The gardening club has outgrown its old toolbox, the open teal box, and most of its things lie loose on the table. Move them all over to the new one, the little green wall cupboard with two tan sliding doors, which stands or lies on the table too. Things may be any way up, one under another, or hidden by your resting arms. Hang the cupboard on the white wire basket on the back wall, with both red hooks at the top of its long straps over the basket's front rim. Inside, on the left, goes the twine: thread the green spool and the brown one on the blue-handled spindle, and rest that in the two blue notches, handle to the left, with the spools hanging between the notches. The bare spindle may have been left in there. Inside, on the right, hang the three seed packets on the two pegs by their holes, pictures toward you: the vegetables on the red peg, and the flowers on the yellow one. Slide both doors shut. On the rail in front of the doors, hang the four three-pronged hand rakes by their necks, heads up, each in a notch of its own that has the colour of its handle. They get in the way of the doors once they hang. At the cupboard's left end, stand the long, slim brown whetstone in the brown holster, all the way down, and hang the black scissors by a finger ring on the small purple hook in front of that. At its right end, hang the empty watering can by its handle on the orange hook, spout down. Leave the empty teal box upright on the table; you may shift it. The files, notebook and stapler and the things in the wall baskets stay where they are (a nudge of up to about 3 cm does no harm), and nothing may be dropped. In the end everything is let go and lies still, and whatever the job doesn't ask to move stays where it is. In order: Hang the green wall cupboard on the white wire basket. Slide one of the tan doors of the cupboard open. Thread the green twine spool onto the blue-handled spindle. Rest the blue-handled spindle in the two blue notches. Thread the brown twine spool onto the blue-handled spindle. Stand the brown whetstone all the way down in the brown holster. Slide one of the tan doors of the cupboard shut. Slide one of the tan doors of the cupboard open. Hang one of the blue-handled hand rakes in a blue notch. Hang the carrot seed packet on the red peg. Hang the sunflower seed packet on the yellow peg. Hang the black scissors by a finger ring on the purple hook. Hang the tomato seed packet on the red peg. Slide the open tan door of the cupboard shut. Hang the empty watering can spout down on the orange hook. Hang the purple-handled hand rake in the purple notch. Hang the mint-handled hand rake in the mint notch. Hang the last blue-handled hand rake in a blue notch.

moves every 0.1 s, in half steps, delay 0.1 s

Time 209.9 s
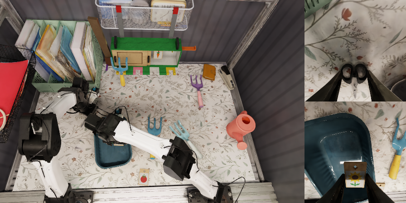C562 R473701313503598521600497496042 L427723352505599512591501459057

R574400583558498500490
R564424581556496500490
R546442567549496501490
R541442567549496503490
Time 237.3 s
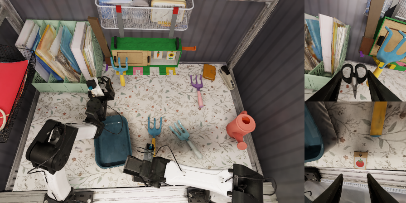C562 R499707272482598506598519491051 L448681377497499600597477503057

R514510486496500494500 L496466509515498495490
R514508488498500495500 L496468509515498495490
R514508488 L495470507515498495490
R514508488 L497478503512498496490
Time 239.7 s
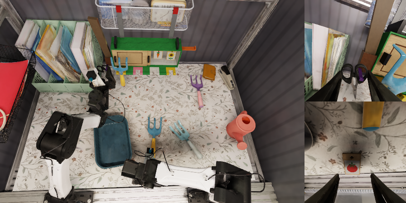C562 R503716270494600501599506490068 L448674389493486599596472503057

R482518501 L514526504
R487518501500500496500 L512522503
R488518502500500496500 L512522503495502502490
R488520504498500495500 L510524502
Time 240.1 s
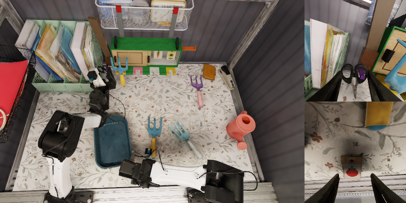C562 R502720270499600500600501491068 L448676390493487599596473503057

R488520504 L513526501495502502490
R488516504499500497500 L513526501495502502490
R488510504 L510524502
R488506504 L511518500
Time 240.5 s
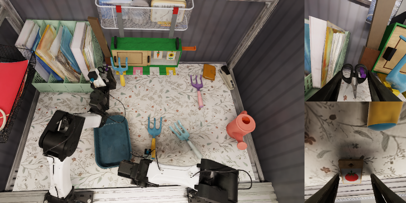C562 R502722269502600499600498491068 L448678390493488599596473504057

R488502504 L509516499
R488502504 L509516499
R490502502 L509516499
R496502500 L509514499
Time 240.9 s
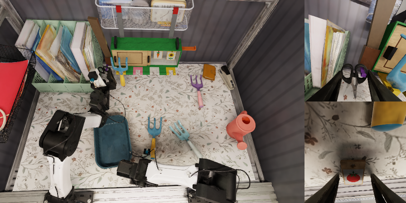C562 R501722270502600499600498491068 L448678390493488599596473504057

L509510499
L504504500
hold
hold
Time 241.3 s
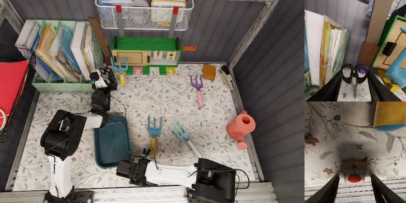C562 R500723270502600499600498491068 L450680390494489599596473503057

hold
R500500500500500500460
R500500500501500498460
R500500500501500498460
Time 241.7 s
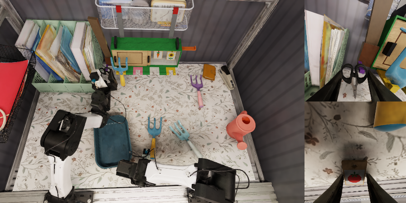C562 R500723270502600499600498491049 L450680390494489599596473503057

R500500500501500498460
R503500499501500498460
R504500500501500498460
hold
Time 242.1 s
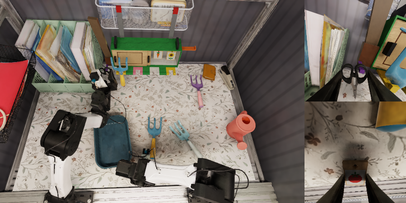C562 R500723270502600499600498490043 L450680390494489599596473503057

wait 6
R503474503 L500500500500500500514
R503446508 L500500500500500500513
R503432534512498503490 L500500500500500500512
R506426559526496506490
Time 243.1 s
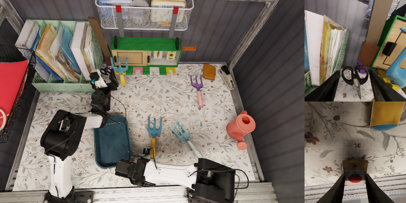C562 R501720270504600499599496491043 L450680390494489599596473503069

R511432572530494506490
R514438586536492506490 L499502491
R511444593539492505490 L501502483
R509446593541490506490 L501502477
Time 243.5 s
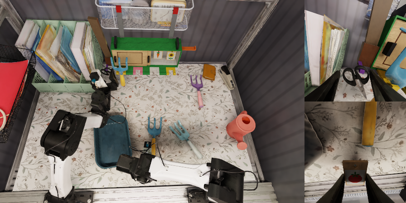C562 R502712278503599511600498492043 L450680390494489599596473503069

R508444594543490507490 L499502461
R507440598544488508490 L503496447
R503442597544490510490 L500484444
R504442599544490510490 L500462442508500497500
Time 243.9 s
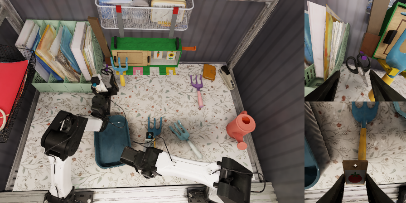C562 R505706290501596528600500496043 L450686386495494600597475504069

R506444600546490508490 L499450441512500496500
R506446596544490508490 L496450442512498496500
R508446596545490506490 L496458457510498496500
R506442600546488508490 L496464474509498495500
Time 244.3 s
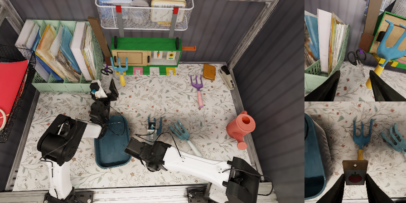C562 R506700301499591542600501499043 L450685379495493600597475503069

R506442596546490508490 L495466485508498497500
R505438597548490509490 L496468488508500497500
R502432600550490510490 L497470486508500497500
R501434598548490509490 L497470486506500496500
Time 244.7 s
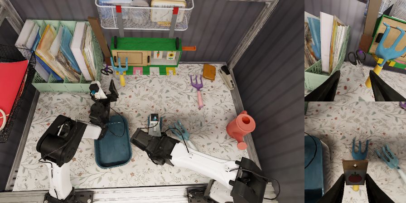C562 R509695315496581559600502504043 L450684377494492600597475504069

R502428600550490510490 L498472488505500498500
R502424600552490511490 L500480494
R501424596551490513490 L501494498
R501418598553490513490 L500508500
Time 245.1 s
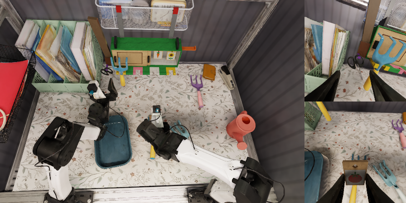C562 R511690327492570571600501510043 L450679376494489599596473503069

R500412600555490514490 L500510500
R499412595553492513490 L500508500
R499408595555490514490 L500508500
R497408596555488514490 L500506500
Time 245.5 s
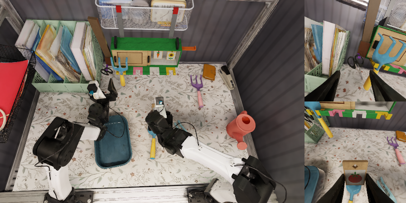C562 R513684340489555583599500513043 L450679375494489599596474503069

R497416590551488513490 L502506501
R495420589551486513490 L502506501
R494420588552484511490 L501506503
R494422582552484511490 L499506502
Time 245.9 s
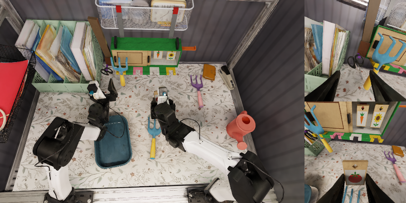C562 R515677353486539591599500516043 L450679375494489599596474503069

R498418584552484511490 L499506502
R496412578551484513490 L499506502
R495408574549486512490 L499506502
R491406559547488513490 L499506502
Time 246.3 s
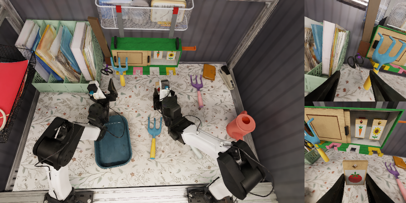C562 R517675365482526595598497519043 L450679375494489599596474503069

R487408551540488512490 L499504502
R490418544532490511490 L499504502
R492428540526492511490 L499504502
R496438535524494510490
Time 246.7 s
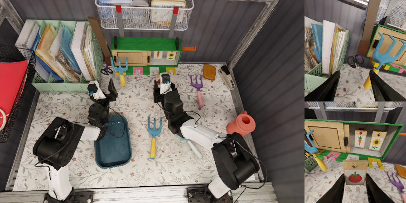C562 R517671372479517596598497522043 L450680375494489599596474503069

R498446532522496509490
R497450529520496508490
R497450527518494508490
R498446525520494508490
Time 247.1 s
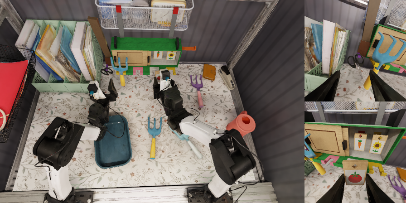C562 R516670376478514597597497522043 L450680375494489599596474503069

R501448524519496506490
R499452519519496506490
R498454514519496506490
R498456510517496507490
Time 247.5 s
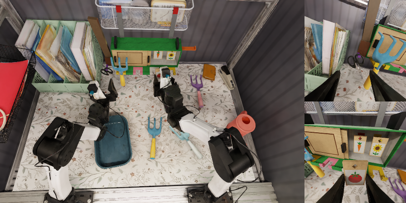C562 R516669379478513597597497523043 L450680375494489599596474503069

R501452509518496508490
R501452509518496508490
R501452509518496508490
R501454509517498507490
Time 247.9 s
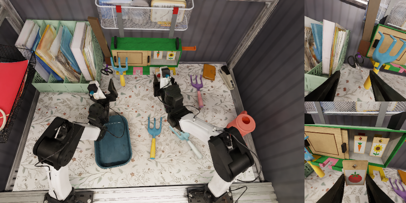C562 R516669379477513597597497523043 L450680375494490599596474503069

R498462506515498506490
R497474503509498504490
R498488499
hold
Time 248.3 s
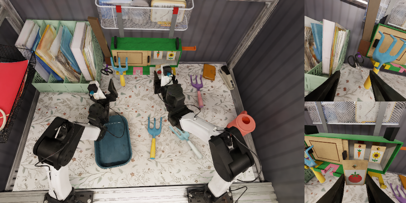C562 R516663380476506597597498524043 L450680375494490599596474503069

hold
hold
hold
hold
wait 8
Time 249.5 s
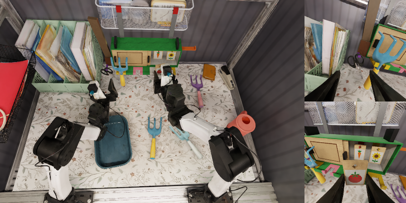C562 R516663380475505597597498525043 L450680375494490599596474503069

hold
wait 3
R498498510
R494498519502502501490
R495498533
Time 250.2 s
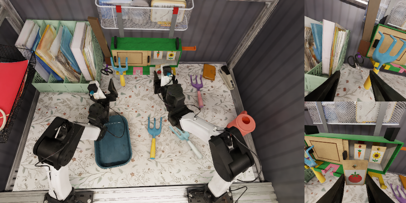C562 R516663380476506597597498525043 L450680375494490599596474503069

R494502541504504502490
R497508544
R498508547504504502490
R496504546
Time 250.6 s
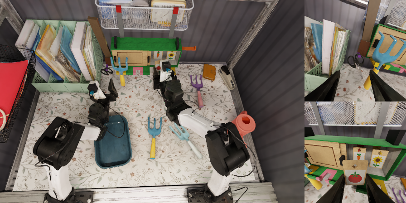C562 R515662386477504597597499523043 L450680375494490599596474503069

R495504548506504502490
R495504543
R496506540
R497504527504502502490
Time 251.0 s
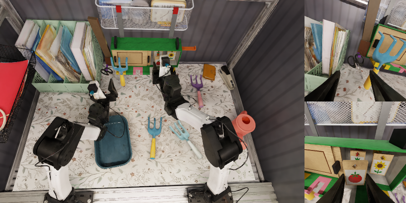C562 R515663393479502598598499521043 L450680375494490599596474503069

R497504523
R496506520
R497506518
R495508517
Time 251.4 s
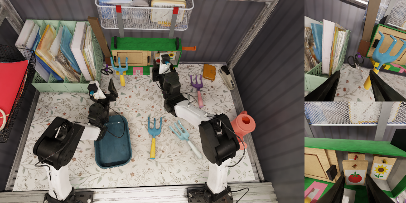C562 R515663396480501598598499520043 L450680375494490599596474503069

R497508518502502501490
R495508517
R495510517
R498508516
